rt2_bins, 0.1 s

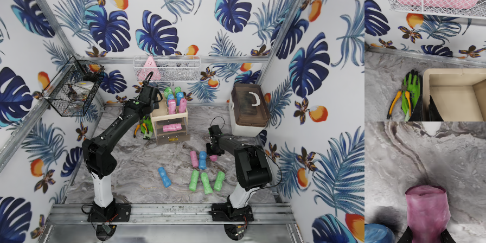R 330 -248 15, 23 0 -97, 1 -100 0, 27. L 520 129 274, 81 15 -57, 18 -98 -1, 8. Camera -116 -58 886, 62 0 -78, 0 -100 0

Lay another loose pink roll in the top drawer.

0 125 129 139 128 125 138 255 128 128 128 128 128 128 255
